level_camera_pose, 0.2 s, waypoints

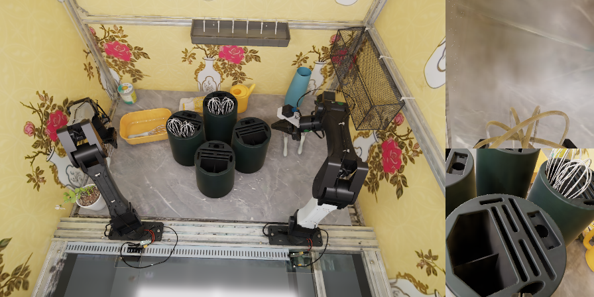R 198 686 529, -85 46 24, 16 -22 96, 1. L -506 893 568, 3 100 -9, 98 -2 17, 46. Camera 941, 1 85 53, 100 -1 0
R550671382415546524516478596001 L374723392503600491598498517046

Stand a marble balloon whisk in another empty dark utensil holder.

L382699396502600498598498518001
